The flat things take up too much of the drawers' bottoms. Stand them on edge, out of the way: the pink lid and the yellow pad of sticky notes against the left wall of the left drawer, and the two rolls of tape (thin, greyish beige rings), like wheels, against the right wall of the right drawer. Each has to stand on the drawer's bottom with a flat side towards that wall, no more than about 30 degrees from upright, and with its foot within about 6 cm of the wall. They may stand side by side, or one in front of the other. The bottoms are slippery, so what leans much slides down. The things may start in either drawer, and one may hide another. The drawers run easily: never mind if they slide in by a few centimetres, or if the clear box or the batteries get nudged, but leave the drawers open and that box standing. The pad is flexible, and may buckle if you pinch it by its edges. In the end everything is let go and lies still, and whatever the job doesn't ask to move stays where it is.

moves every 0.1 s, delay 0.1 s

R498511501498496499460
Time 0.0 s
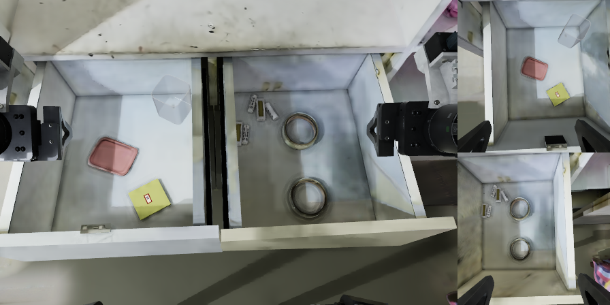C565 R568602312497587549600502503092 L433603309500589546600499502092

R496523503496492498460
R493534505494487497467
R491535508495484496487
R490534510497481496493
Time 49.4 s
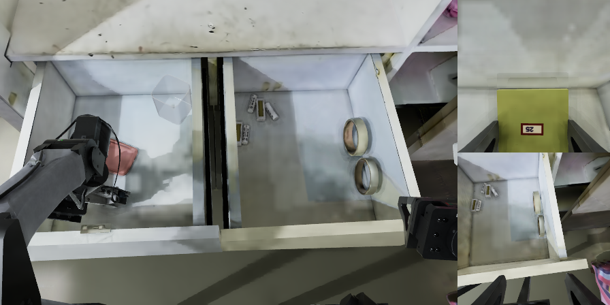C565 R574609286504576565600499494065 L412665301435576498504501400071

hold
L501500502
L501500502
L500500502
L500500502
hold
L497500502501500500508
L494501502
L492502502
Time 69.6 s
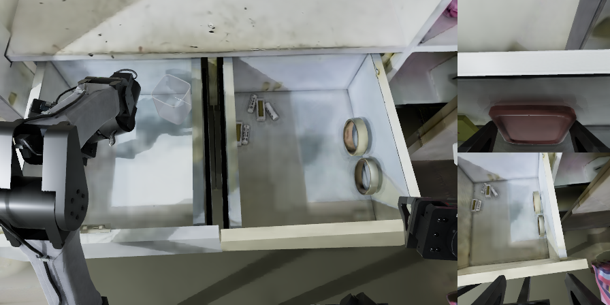C565 R574609286504576564600499494065 L408658334412547495495501600079

L499504499
L499503499
L500502499499500500514
L500501499500500500513
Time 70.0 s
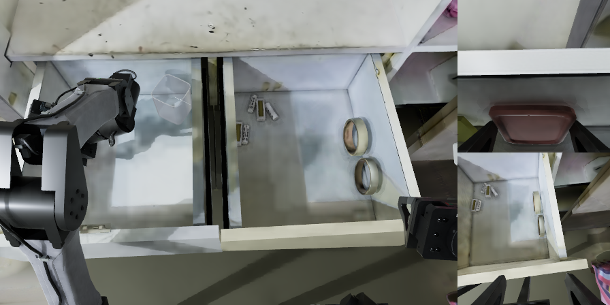C565 R574609286504576564600499494065 L408658334412547495495501600079

L500501499500500500512
L500500499
L503498500
L506497501
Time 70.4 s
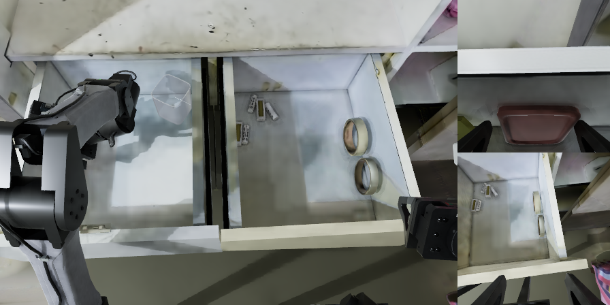C565 R574609286504576564600499494065 L407659334412547495495501600091

L507496501
L506496500
L505496500
L505496501
L504496501
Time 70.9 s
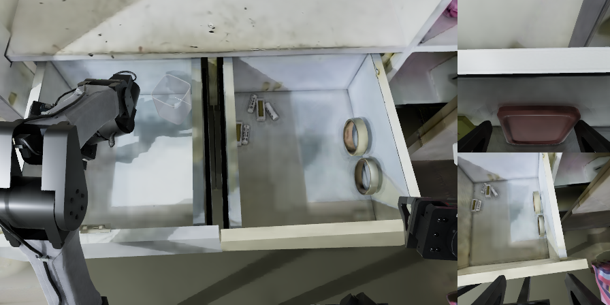C565 R574609286504576564600499494065 L407659333412547494494501600091

L505496502
L505496502
L504497502
L504499501
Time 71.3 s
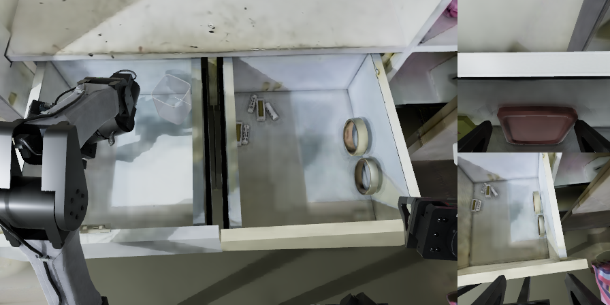C565 R574609286504576564600499494065 L408658333412547494494501600091

L502501500
L501502500
L500502500
L500502500
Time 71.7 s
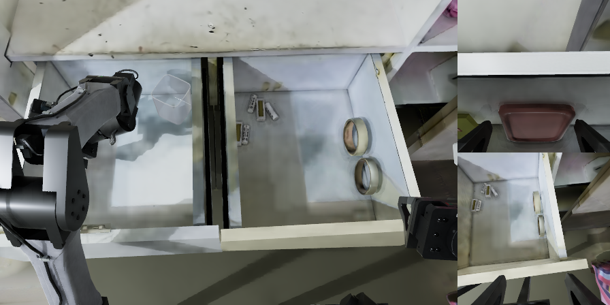C565 R574609286504576564600499494065 L408657333412547495494501600091

L500502500
L500502500
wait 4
L507498501
L513494501
L522489501
L527487499498501499500
L529484496496502498500
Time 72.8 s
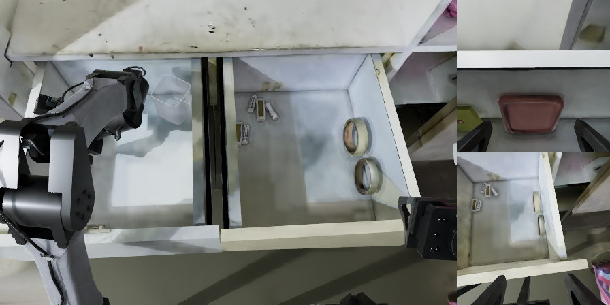C565 R574609286504576564600499494065 L413654335412547497496499600091

L528481493494503497500
L525478490491507495500
L522476489489510494500
L518474488490511493500
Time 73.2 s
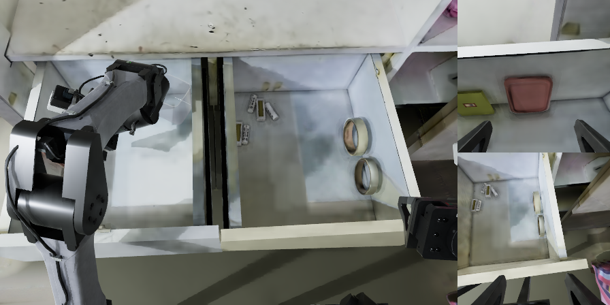C565 R574609286504576564600499494065 L423650336413549500502503600091

L514469488492512492500
L507475489495508494500
L502485490495505496500
L500494492496503498500
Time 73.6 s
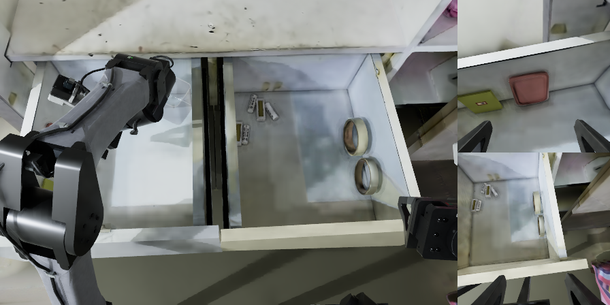C565 R574609286504576564600499494065 L427643335416554506512508599091

L500497492496502499500
L499496492
L499496493
L500495494
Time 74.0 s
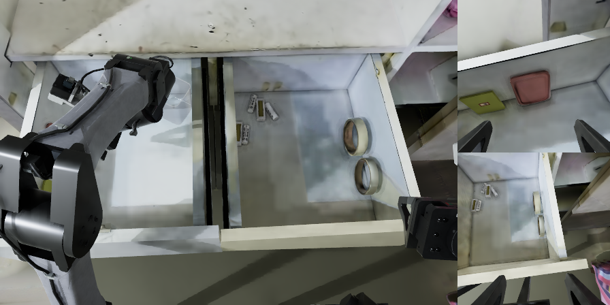C565 R574609286504576564600499494065 L427644334416554505514512598091

L500494496
L500495498
L500497499
hold
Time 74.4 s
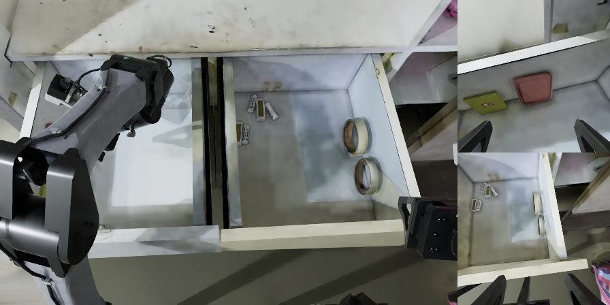C565 R574609286504576564600499494065 L427642333417555506514511598091

hold
hold
hold
hold
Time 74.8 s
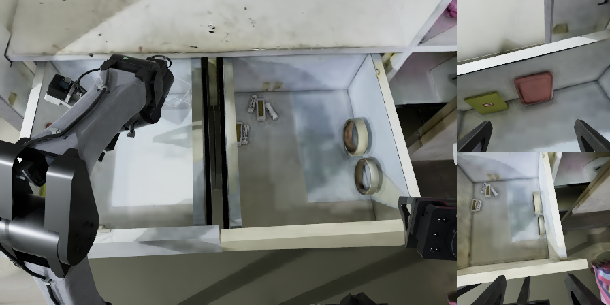C565 R574609286504576564600499494065 L427642333417555506514512598091

hold
hold
hold
hold
